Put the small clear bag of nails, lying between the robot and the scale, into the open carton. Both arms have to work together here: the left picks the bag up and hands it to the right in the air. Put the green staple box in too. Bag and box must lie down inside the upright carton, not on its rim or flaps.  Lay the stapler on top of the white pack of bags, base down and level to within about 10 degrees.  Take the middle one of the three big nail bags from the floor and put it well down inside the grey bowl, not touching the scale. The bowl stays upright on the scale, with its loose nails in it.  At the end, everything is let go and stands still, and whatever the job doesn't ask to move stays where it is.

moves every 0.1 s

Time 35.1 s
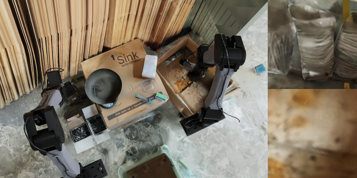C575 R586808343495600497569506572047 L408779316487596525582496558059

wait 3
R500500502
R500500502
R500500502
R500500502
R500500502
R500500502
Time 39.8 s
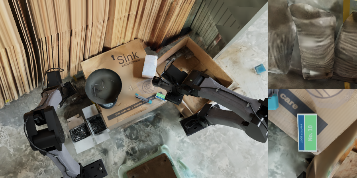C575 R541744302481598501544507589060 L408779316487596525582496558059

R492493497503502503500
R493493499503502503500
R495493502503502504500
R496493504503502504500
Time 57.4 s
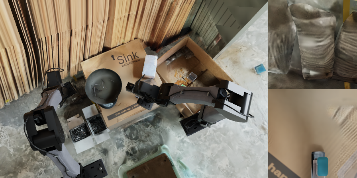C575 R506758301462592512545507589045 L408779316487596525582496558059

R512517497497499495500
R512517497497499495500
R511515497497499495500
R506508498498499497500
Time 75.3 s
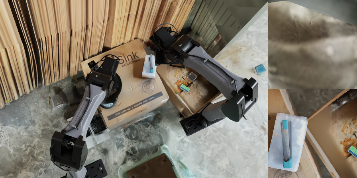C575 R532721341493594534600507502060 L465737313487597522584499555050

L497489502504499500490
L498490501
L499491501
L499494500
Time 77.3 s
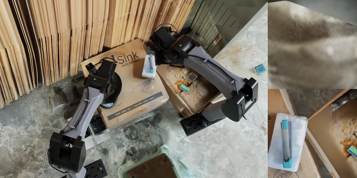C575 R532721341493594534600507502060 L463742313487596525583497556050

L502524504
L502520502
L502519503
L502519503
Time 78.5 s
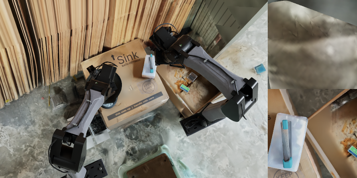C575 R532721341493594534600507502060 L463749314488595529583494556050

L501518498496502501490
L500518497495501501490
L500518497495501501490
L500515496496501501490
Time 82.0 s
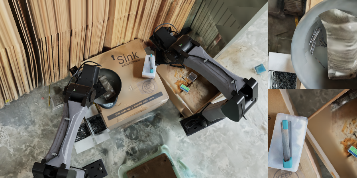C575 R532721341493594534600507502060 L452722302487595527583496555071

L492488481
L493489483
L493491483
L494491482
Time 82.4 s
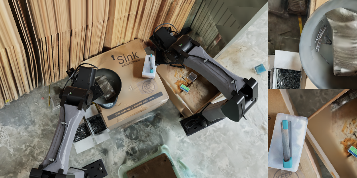C575 R532721341493594534600507502060 L450720300487595527583496555071

L494491482
L496491485
L497493487
L499495489
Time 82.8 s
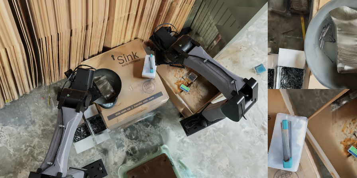C575 R532721341493594534600507502060 L449719298487595527583496555071

L499495490
L499495490
L499495490
L499495491
L499497494
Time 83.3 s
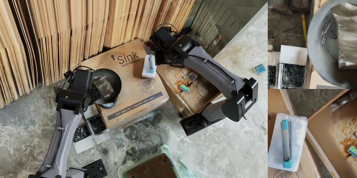C575 R532721341493594534600507502060 L449717296488596526583496555071

L500499497
hold
hold
hold
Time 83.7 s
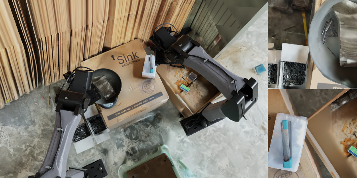C575 R532721341493594534600507502060 L449717295488596526584496555071

hold
hold
hold
hold
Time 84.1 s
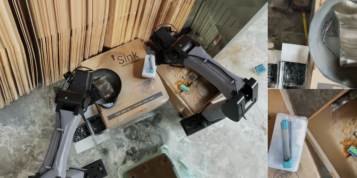C575 R532721341493594534600507502060 L449717295488596526584496555071

hold
hold
hold
hold
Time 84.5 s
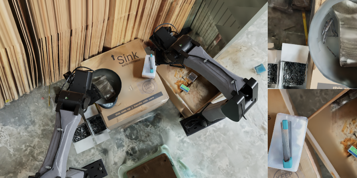C575 R532721341493594534600507502060 L449717295488596526584496555071

hold
hold
hold
hold
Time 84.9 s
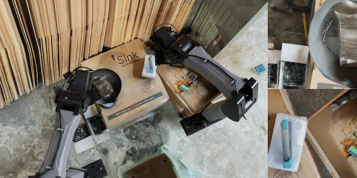C575 R532721341493594534600507502060 L449717295488596526584496555071

done
